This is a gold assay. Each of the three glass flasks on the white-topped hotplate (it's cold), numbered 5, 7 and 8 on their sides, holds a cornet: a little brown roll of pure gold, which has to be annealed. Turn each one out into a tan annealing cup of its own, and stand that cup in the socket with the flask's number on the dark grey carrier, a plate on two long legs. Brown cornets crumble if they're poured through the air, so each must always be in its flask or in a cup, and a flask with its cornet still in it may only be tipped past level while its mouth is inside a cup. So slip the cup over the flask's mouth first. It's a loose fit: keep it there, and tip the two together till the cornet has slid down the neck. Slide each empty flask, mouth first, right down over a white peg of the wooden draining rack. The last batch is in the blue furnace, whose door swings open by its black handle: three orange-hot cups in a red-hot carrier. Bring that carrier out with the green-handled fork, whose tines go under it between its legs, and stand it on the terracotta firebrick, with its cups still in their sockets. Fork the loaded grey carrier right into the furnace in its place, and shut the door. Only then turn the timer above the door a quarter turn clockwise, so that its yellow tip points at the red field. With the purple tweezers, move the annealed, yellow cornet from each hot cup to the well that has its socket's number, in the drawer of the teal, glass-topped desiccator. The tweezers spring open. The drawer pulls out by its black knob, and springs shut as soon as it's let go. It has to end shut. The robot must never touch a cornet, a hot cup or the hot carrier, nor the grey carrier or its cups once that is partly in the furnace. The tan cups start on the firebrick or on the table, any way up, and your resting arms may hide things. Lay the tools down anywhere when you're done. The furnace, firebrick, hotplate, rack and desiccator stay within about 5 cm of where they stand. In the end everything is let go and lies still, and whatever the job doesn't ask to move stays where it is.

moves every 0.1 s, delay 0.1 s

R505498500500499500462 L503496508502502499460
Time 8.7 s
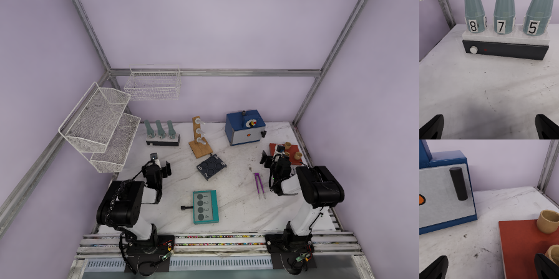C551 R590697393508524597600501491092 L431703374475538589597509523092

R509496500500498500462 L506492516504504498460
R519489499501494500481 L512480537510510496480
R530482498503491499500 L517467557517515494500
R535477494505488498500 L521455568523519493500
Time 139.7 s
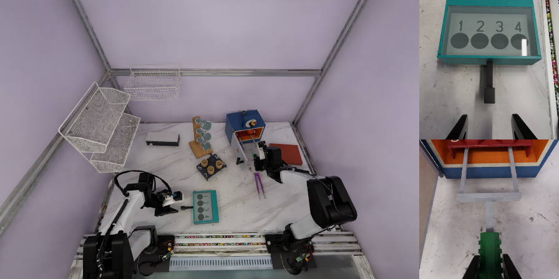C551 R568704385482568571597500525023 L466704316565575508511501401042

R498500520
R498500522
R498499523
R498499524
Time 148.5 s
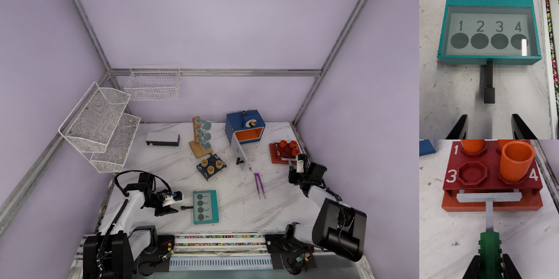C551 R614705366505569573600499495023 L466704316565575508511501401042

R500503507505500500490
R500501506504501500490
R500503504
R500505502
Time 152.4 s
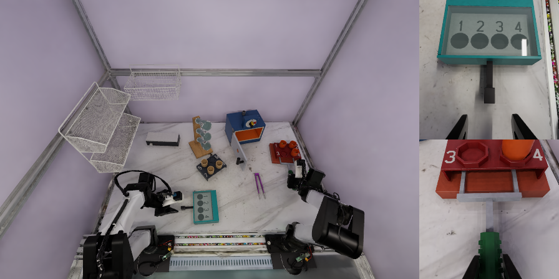C551 R614711362505568573600499494023 L466704316565575508511501401042

R491503476499496502490
R492503476499496503490
R491503477498496503490
R491503478498495503490
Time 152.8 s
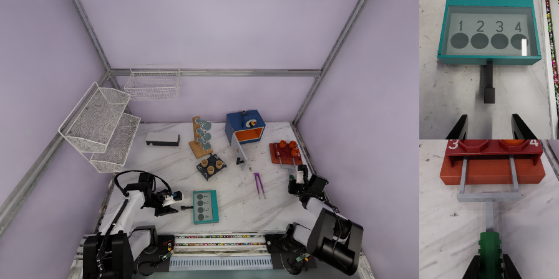C551 R613711355505568573600499494023 L466704316565575508511501401042

R490504478498495503490
R490504478499495503490
R489504478499495504490
R488504479499495504490
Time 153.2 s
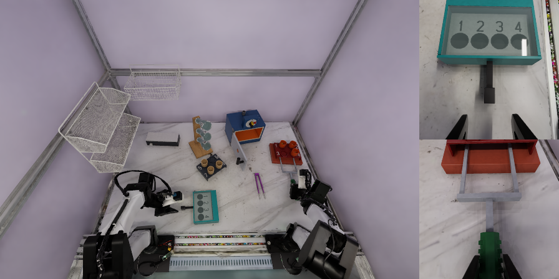C551 R613711349505569573600498494023 L466704316565575508511501401042

R487504480499494504490
R486504480499494504490
R485504480498494505490
R486505485498494505490
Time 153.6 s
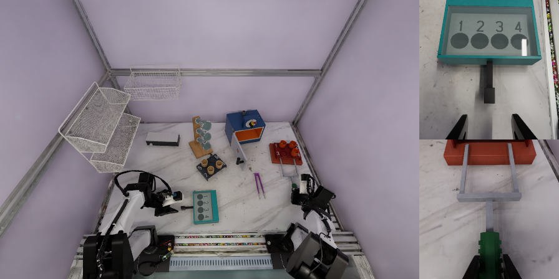C551 R613711343506568573600498494023 L466704316565575508511501401042

R486505486499494505490
R487505487499494505490
R488503487500495505490
R488502492500495505490
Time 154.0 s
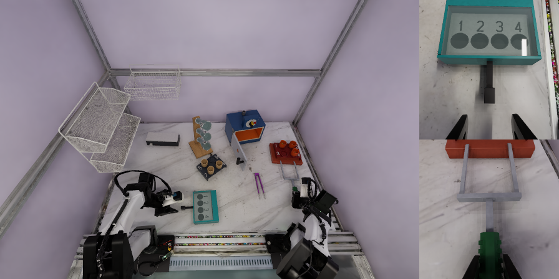C551 R613711338506568573600497495023 L466704316565575508511501401042

R490502495500496505490
R492501496501497504490
R496499496502499503490
R496498497502499503490
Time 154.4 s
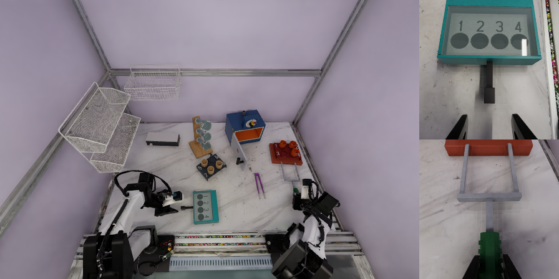C551 R613710337507568573600497494023 L466704316565575508511501401042

R494500499501498504490
R492501499501497505490
R491502499501496505490
R491501500501496505490
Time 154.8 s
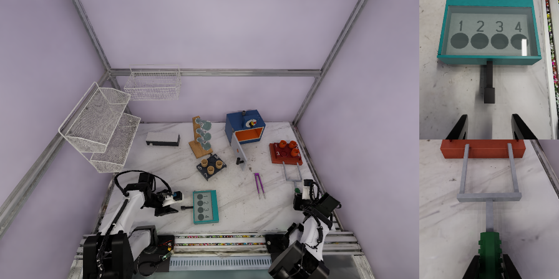C551 R614710336509567573600495492023 L466704316565575508511501401042

R490502500500496505490
R490502500500496505490
R492500500501496504490
R494499501501497502490
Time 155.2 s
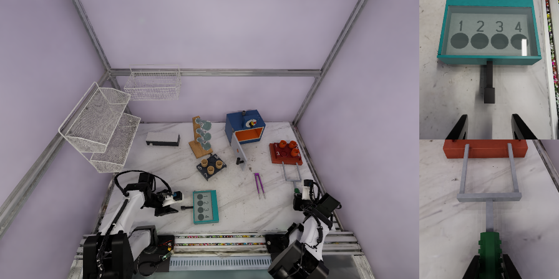C551 R613710336507567574600497493023 L466704316565575508511501401042

R497499501
hold
hold
hold
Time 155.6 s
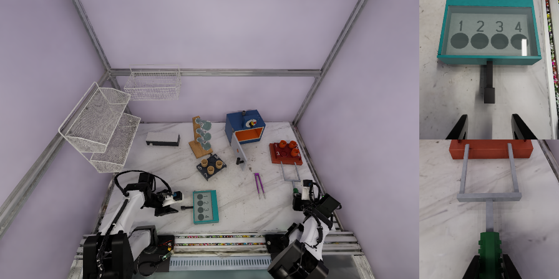C551 R612710336504567574600499495023 L466704316565575508511501401042

hold
R499500496497499501490
R498500491494498501490
R499492485491497501490
R503481481489497500490
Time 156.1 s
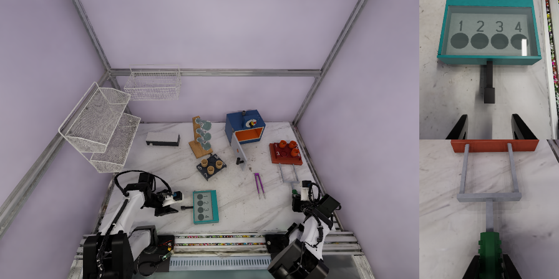C551 R611711334502570572600500497023 L466704316565575508511501401042

R504471479489498500490
R500469477488497502490
R492474477487497505490
R485478478486498507490
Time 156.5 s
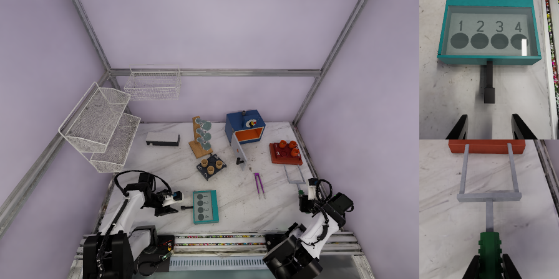C551 R615702331504574567600497497023 L466704316565575508511501401042

R476483482485497508490
R472487485484497507490
R468489487483496506490
R468490486482498505490
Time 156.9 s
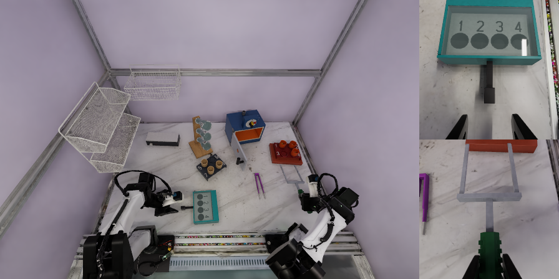C551 R609694328496581559600502505023 L466704316565575508511501401042

R471489483482499503490
R474489481483500501490
R478488478483501499490
R480488476484502497490
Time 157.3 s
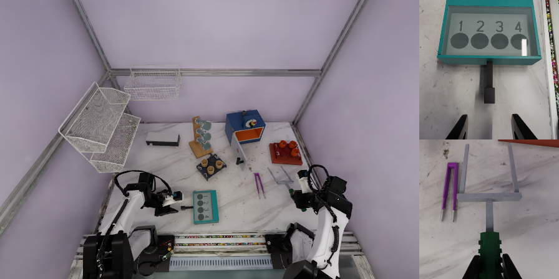C551 R597689326487587548599506516023 L466704316565575508511501401042

R484487474485502495490
R487486473487502494490
R490487475489501493490
R491489477490500492490
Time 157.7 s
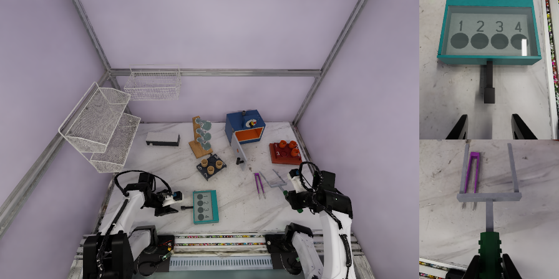C551 R588684322485591539597505524023 L466704316565575508511501401042

R491491480492498492490
R492493483494497492490
R492495487496495493490
R491497490498494493490
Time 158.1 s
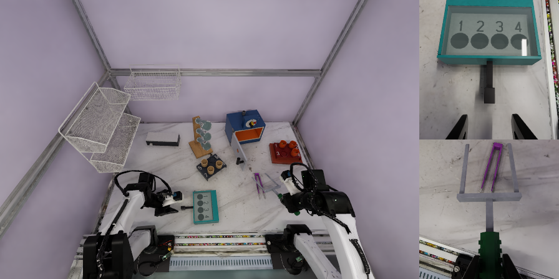C551 R581681317483593533593504537023 L466704316565575508511501401042

R489498491499492494490
R487499492500492494490
R487500494501492494490
R487500496502492495490
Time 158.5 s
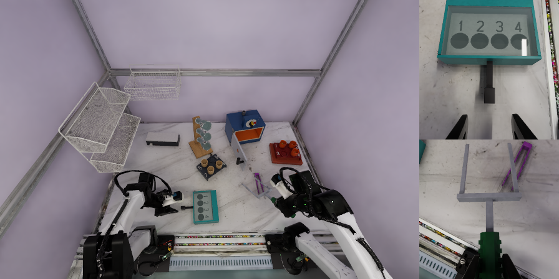C551 R574681313479594528586504551023 L466704316565575508511501401042

R486502503504494496490
R484504508507495497490
R480509515510498499490
R478515520511500500490
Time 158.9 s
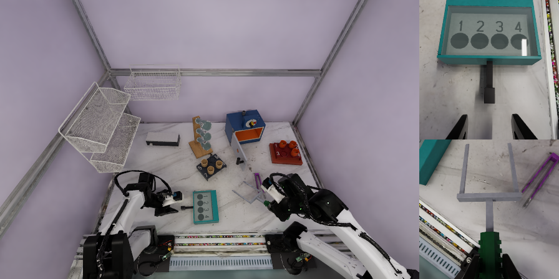C551 R564682310473593525575504566023 L466704316565575508511501401042

R476519527513504503490
R473520533515507505490
R472521537517509508490
R471521539518511510490
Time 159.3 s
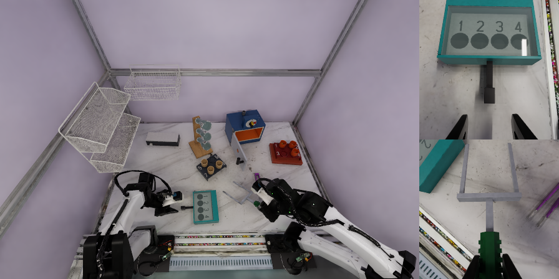C551 R556689312468590528571504570023 L466704316565575508511501401042

R474519537518511511490
R476516535518510511490
R480511532517509510490
R484508530516508509490
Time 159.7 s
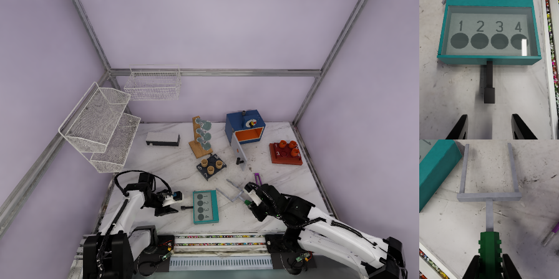C551 R548701317463586535573503568023 L466704316565575508511501401042

R487505529515507508490
R489504527514507507490
R493499524513506505490
R495498523512506505490
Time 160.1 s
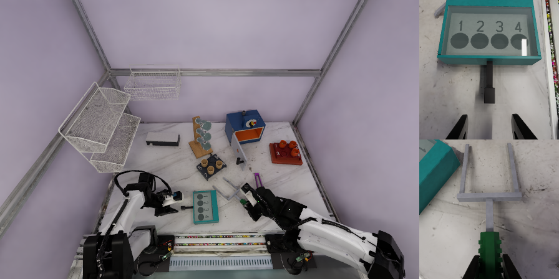C551 R545706321459582540573504568023 L466704316565575508511501401042

R497498521512506504490
R499501519511506503490
R500499518510506502490
R502498517509506501490
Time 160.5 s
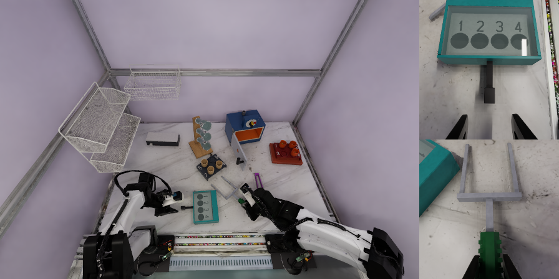C551 R543709322457580542573504568023 L466704316565575508511501401042

R504500515508506500490
R505502513507506499490
R506503513507506499490
R507502512507506498490
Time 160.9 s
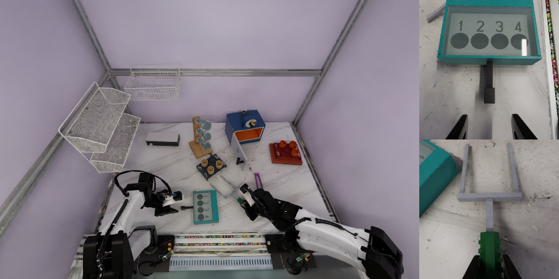C551 R542710323455578543573504568023 L466704316565575508511501401042

R508501511506506498490
R508500511506506498490
R508500511506506498490
R508500511506506498490
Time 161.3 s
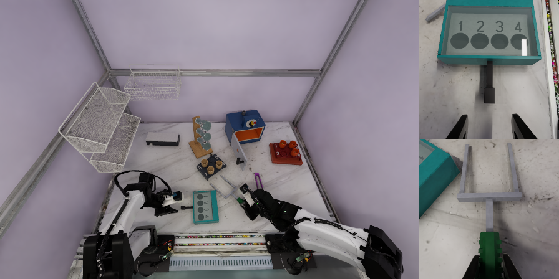C551 R542710323455578544573504568023 L466704316565575508511501401042

R508499511506506498490
R508499510505506498490
R506498509504505498490
R504497507503504499490
